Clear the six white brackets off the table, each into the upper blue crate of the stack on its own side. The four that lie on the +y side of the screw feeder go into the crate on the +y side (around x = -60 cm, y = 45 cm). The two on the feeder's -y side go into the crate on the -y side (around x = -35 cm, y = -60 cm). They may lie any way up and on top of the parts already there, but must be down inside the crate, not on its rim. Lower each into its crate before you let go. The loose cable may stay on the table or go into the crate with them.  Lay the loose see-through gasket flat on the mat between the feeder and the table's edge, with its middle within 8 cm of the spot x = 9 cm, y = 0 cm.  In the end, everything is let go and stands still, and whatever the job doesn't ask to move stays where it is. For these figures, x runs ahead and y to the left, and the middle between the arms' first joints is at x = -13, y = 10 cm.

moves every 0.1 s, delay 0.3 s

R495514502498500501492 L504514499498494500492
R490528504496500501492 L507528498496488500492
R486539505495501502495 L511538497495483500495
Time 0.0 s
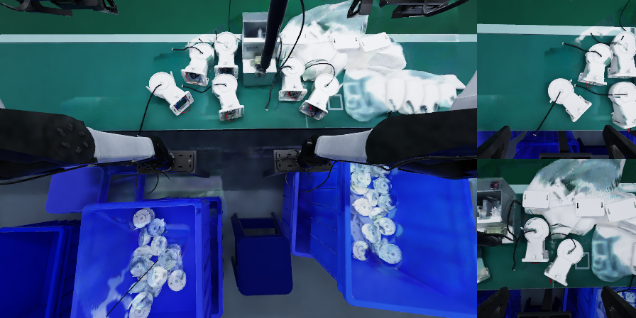C580 R572567342501589546600499499095 L424567342500589546600499502095

R485538507496502501500 L509535498498479500500
R487534508498503501500 L506532500500476500500
R487532509499503501500 L505531501500475500500
R488533509498504501500 L505532501500474500500
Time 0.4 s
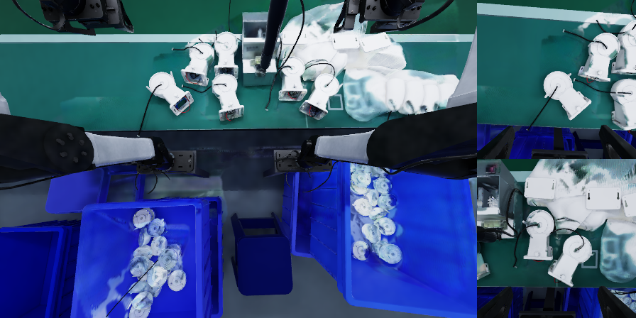C580 R568578342498592539600502501087 L428578341497593538600499509087

R487534510498504501500 L506534501500474500500
R488534510498504501500 L506535500500474499500
R488536510497504501500 L506535500499474499500
R490534510497504501500 L506536501499474499500
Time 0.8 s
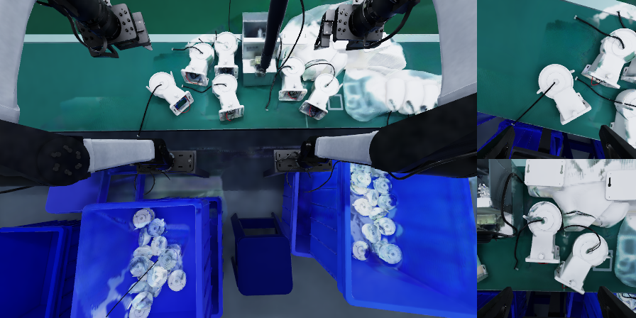C580 R563591344496594534600504501087 L431591339490594531596501528087

R490531510497503501500 L507539501498475499500
R492525508498503501500 L507539500498476499500
R494520507498503500500 L506534500499477499500
R495515504 L504525501500481499500
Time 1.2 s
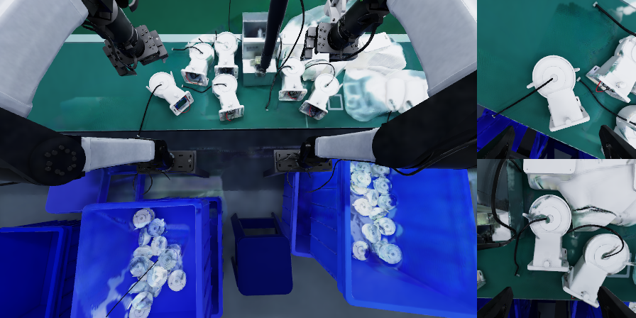C580 R559602345495596529600505499087 L435604338485596525588501548087

R495515504498502500500 L503521500500484499500
R496516502 L502517499499486500500
R497514501498502500500 L502514498499489500500
R496513500497502500500 L500509497499493501500
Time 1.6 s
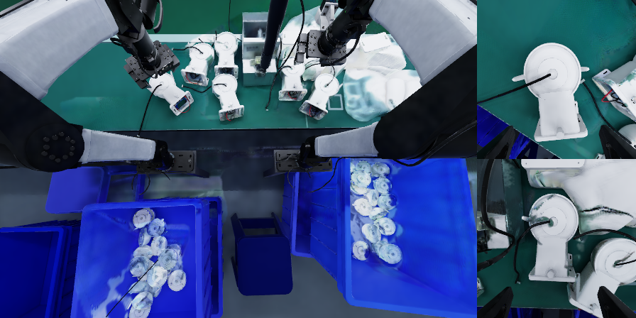C580 R557608347494596528600506498087 L438614338483597519577501564087

R496511500 L498505496499495501500
R497511500 L497503496498497502500
R497512499497501500500 L497502495498498502500
R497512499497501500500 L497502495498499502500
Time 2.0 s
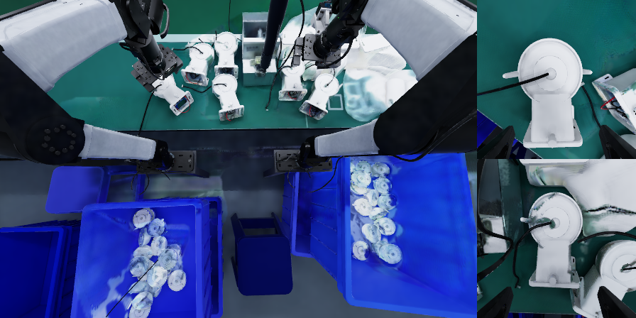C580 R556612348494596527600507497087 L439618339483597518571499570087

R497511498 L497502495498499502500
R497510498 L497502495498499502500
R497508498 L498502496
R498506498 L499501497
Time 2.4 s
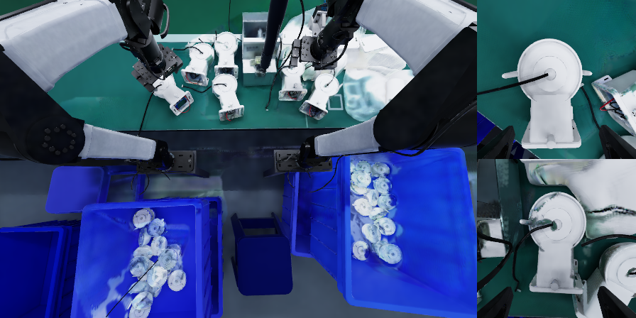C580 R555614349494596526600507497087 L439618339483597518570499571087

R499506497 L499501497
R499505496 L499501497
R499505496497501500500 L500501497
R499504496497501500500 L500501498
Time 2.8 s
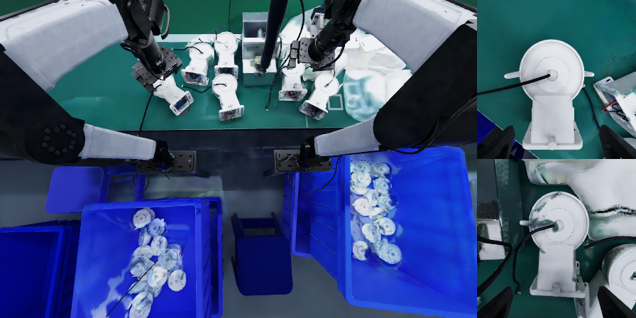C580 R554615349494596526600507497087 L438618339482597518570500572087

R500504496
R500503496
R500501497
R500501497
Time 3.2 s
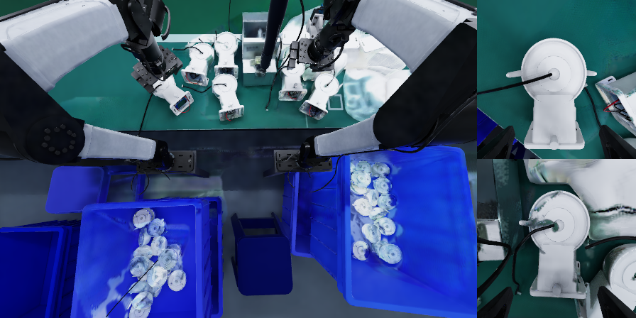C580 R554616349494597525600507496087 L438619338481597517570501572087

R500501497
hold
hold
hold
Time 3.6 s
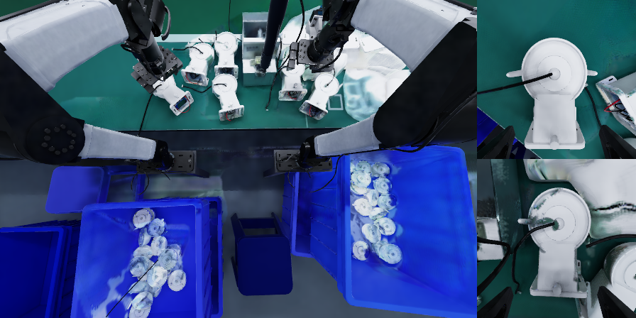C580 R554617349494597524600508496087 L438619338481597517570501572087

hold
R500513500 L500512499
R500526500 L500525497500499500500
R500536502 L501535499
R500537507 L502536505
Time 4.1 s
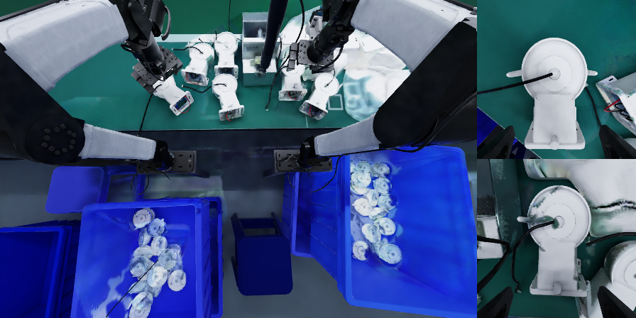C580 R554617348494597523600507496087 L438619338481597517570501572087

R500532512505499500500 L502532512505499499500
R500528515506499500500 L503529515506500499500
R500521516507499500500 L502523514506500499500
R500516515507500500500 L502518514507500499500
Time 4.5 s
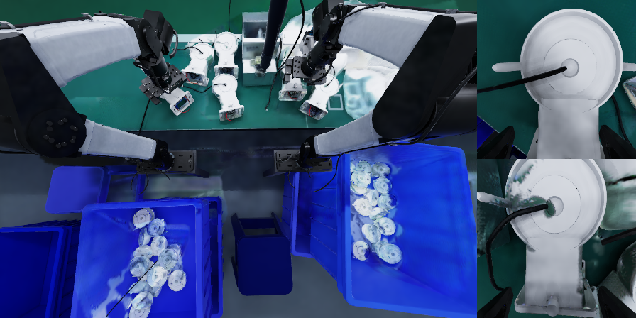C580 R554630344494598518600507495087 L437631334480597511569506572087

R500511511505500500500 L502510514507500499500
R500508508504499500500 L502507512506500499500
R500505506503499500460 L502503509504500499460
R500503504502499500460 L501501507503500499460
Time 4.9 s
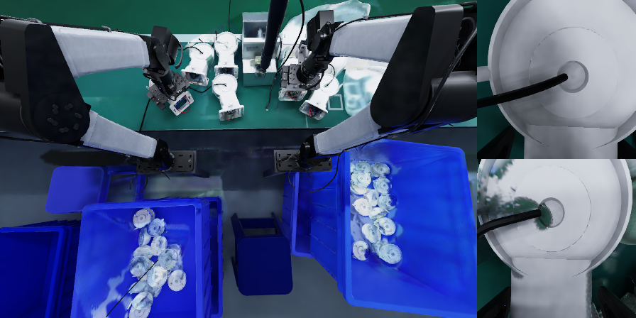C580 R554637346494598521600507495087 L438639334480597513569505572087

R499503501501499500460 L501500504501500499460
R499503501501499500460 L501500503501500500460
R499503501501499501460 L501500503501500500460
R499503501 L500500503501500500460
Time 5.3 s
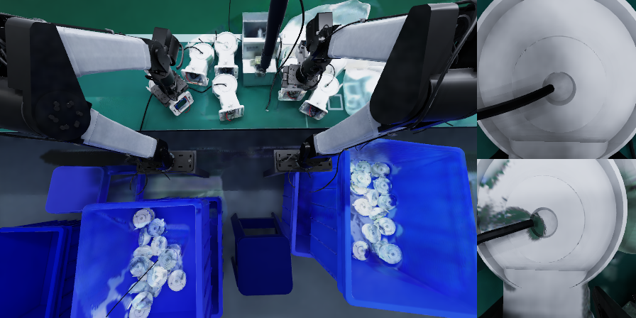C580 R554638348495597523600506495077 L438640336481597516569502572063

R499495501 L500493503
R499487501 L500485503
R499470501 L501468503
R499453503 L501451504
R499435505 L501434507504500499490
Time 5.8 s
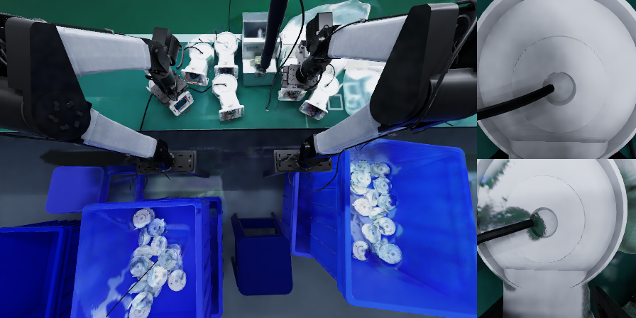C580 R554638348495597523600506495077 L438640336481597515569502572063

R498424509505499500490 L501427505504500499490
R498442506504499500490 L500447499
R499465500 L498470494
R500484496 L498488491
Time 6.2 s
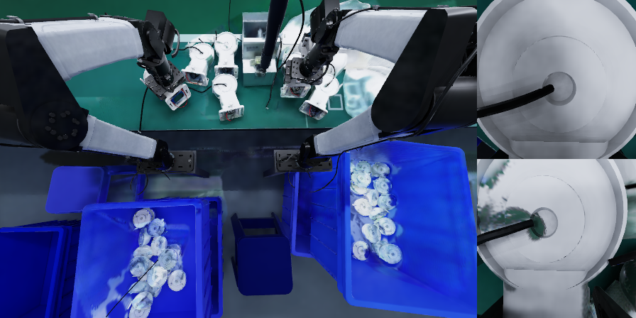C580 R554628347495598520600506495077 L438628338481597516569502572063

R500488499 L499490495
R500486505504499501490 L500490500
R500486508506499501490 L500489502503500499490
R500486509506499501490 L501489504504500499490
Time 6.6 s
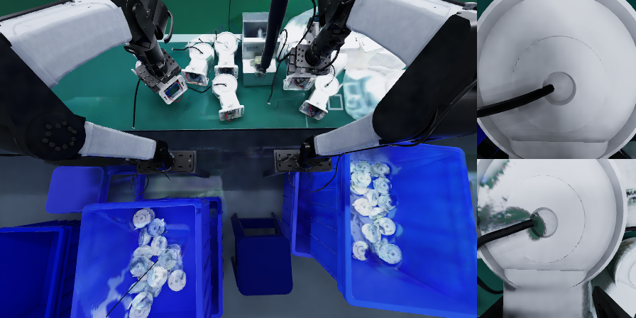C580 R554620347495598519600506495077 L438621337480597514569503572063

R500487509506500501490 L501490505504500499490
R500490507504500501490 L501493505503500499490
R500496504 L500497503
hold
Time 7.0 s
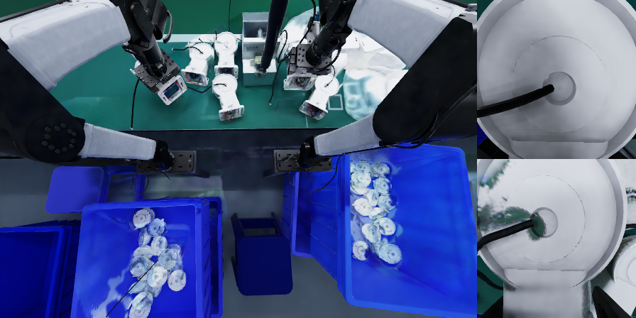C580 R554618347495598520600506496077 L438619336480597514569503572063

hold
hold
R507491494501505500490 L489500491500496500490
R515482488501511500490 L477500482500491500490
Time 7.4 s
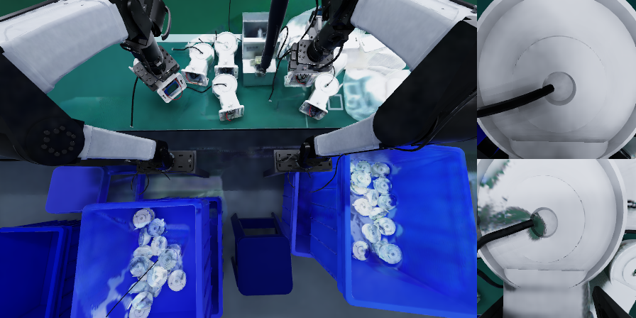C580 R554616348495597522600506496077 L438618337481597516569501572063

R520476483500516500490 L468501474500487500490
R525477478499519500490 L464506466497486501490
R527482475498520500490 L465509464496486501490
R528488472496520500490 L467509466495487501490
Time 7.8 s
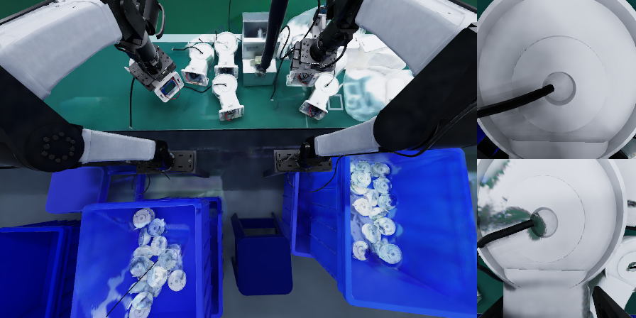C580 R556613347495597524599507492077 L435616336481596518565498576063

R530494470496520500490 L466509466496487500490
R531498469496520499490 L466508466496488500490
R531501469496520499490 L468509467496489500490
R531506467495520500490 L470509467496490499490
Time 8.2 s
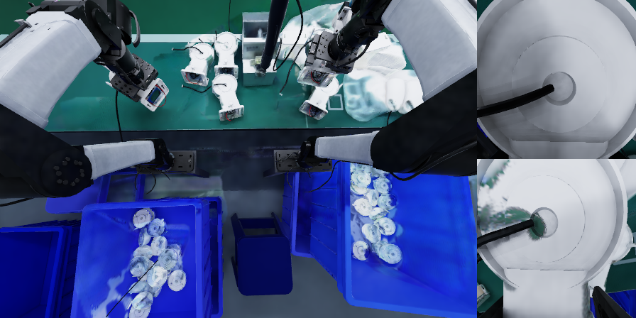C580 R564606341499596527596509474077 L423616327478596515550498586063

R531511465493520500490 L470510467496490499490
R530512465493519501490 L471510468496490499490
R529511466494518501490 L473510467496491499490
R530510466495518501490 L474510467496491498490
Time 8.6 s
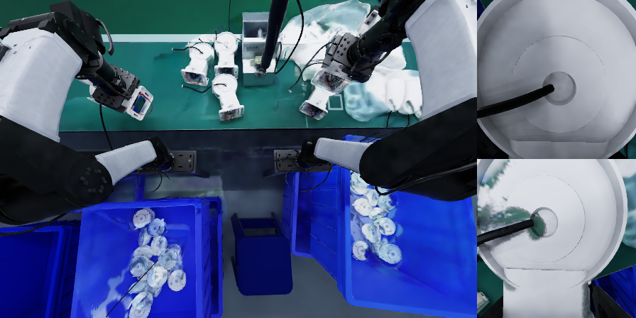C580 R575603334504596529589509456077 L411616317475596511535498594063

R527510467495517501490 L475510467497491498490
R526511467495516501490 L477510466497491498490
R525511467495515502490 L479510465498491498490
R525511468495515502490 L481510467499492498490
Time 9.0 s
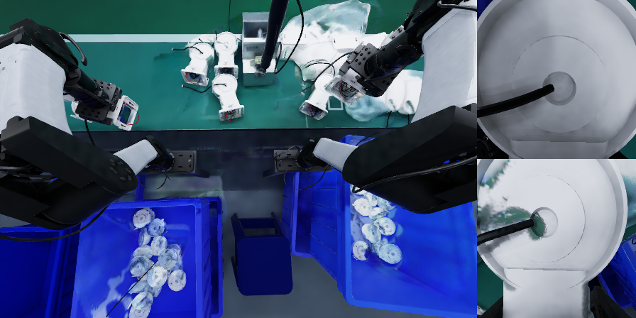C580 R586603325511596526577509437077 L400616307474596505518500598063

R524512468496515503490 L483510465499492499490
R522513468496514503490 L485510464500492499490
R521514469497514503490 L486510465500492499490
R520516471497514503490 L488509464500492500490
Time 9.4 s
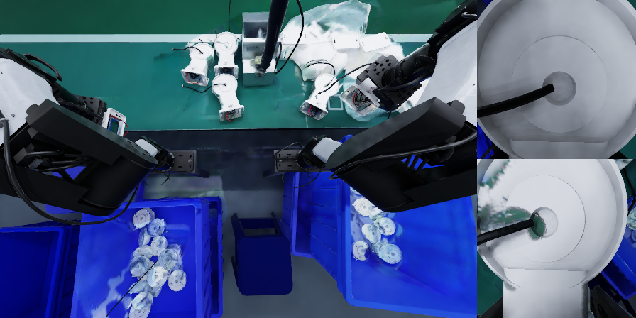C580 R597603316516596522563507423077 L393617295475597500502501600063

R520519472498514503490 L491509464500492500490
R521520474499514503490 L492509464501492500490
R523524475499514503490 L496509463501492500490
R524526476499515503490 L498509462501492500490
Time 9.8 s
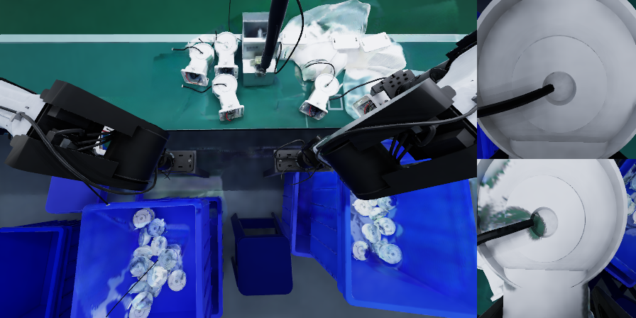C580 R605605305520596518547506412077 L389618282476597495486501599063

R523527477499514502490 L500510464501492500490
R524527476500515502490 L504509464501492501490
R525526475500516501490 L506509464501492501490
R525526476500516502490 L508509465501492501490
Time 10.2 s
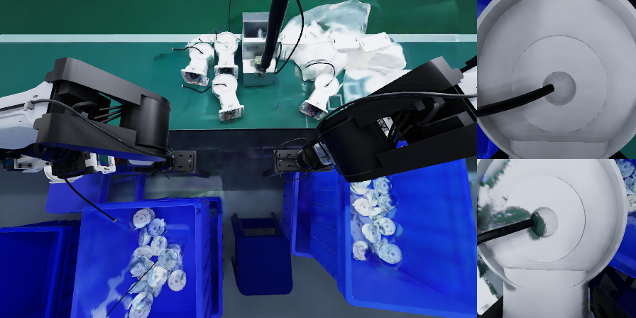C580 R613609296521597513530506405077 L388618267478597492470501596063

R525526476500516502490 L510510465501492501490
R525527475500517502490 L512512465501492501490
R524527475500517501490 L513513467501492501490
R524527474500518501490 L513516467501492501490
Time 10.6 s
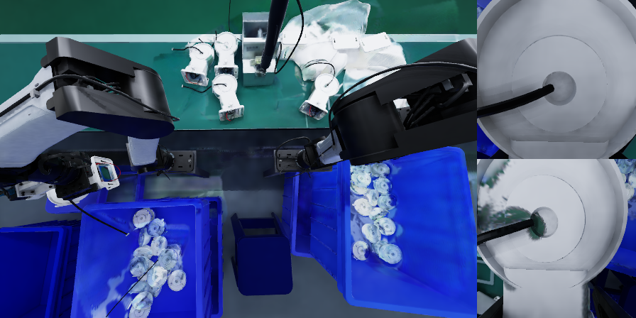C580 R621614288523597509513506401077 L392619254480597488455502590063

R524528473500519501490 L514519467501492501490
R524527473500519501490 L513520468501492502490
R525526473500520501490 L513521467500492502490
R526525472499520501490 L512521466500492503490
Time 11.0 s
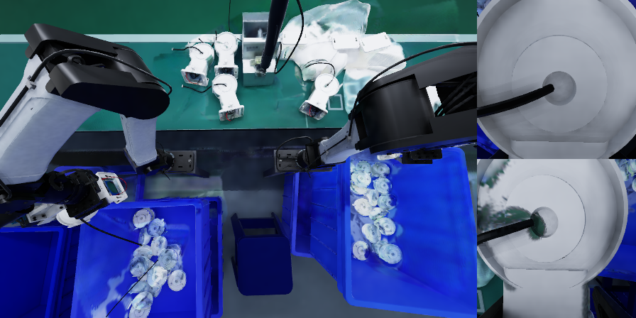C580 R629620280524597506497507400077 L398621242482597485442502581063

R528522472499520500490 L512521466500492503490
R530520470498520498490 L512521465500491503490
R530520469498521498490 L512521464499491503490
R528520470498521498490 L512521465499491503490
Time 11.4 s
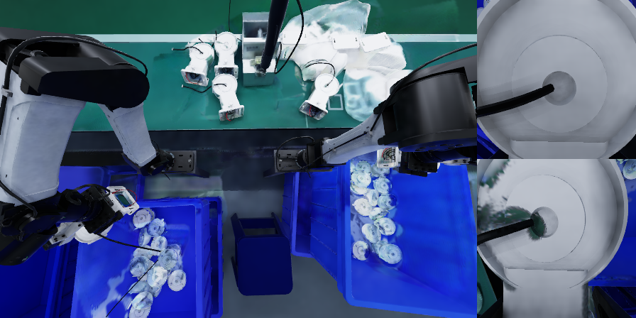C580 R635628272522597503479508403077 L405625232486598484430502572063

R526522469498521499490 L512521463498490504490
R524524469498521499490 L512520461497490504490
R522524469498521499490 L512518460497490504490
R516527469498522500490 L511518458496489503490
